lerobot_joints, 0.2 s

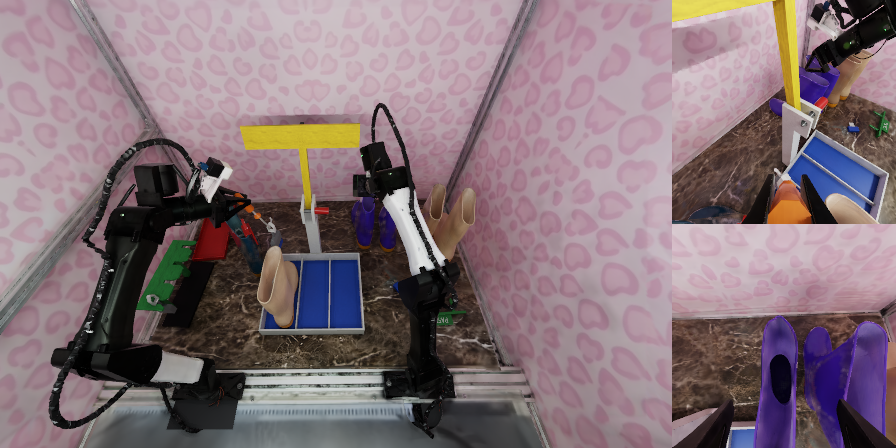R joints 18 117 137 -67 15 14, 502 -190 316, 70 -2 -71, -4 -100 0, 82. L joints -4 83 105 -54 43 23, 352 159 420, 55 -74 -39, -80 -60 2, 20. Camera -112 -82 889, 63 1 -78, -1 -100 -2
{"right_j1.pos": 18.3, "right_j2.pos": 116.9, "right_j3.pos": 137.5, "right_j4.pos": -66.8, "right_j5.pos": 14.6, "right_j6.pos": 14.0, "right_grip.pos": 88, "left_j1.pos": -4.3, "left_j2.pos": 83.2, "left_j3.pos": 105.1, "left_j4.pos": -53.9, "left_j5.pos": 43.5, "left_j6.pos": 22.8, "left_grip.pos": 21}

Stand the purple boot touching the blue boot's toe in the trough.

{"right_j1.pos": 16.9, "right_j2.pos": 123.0, "right_j3.pos": 136.0, "right_j4.pos": -58.7, "right_j5.pos": 12.3, "right_j6.pos": 11.4, "right_grip.pos": 80, "left_j1.pos": -4.3, "left_j2.pos": 83.2, "left_j3.pos": 105.1, "left_j4.pos": -53.9, "left_j5.pos": 43.5, "left_j6.pos": 22.8, "left_grip.pos": 0}
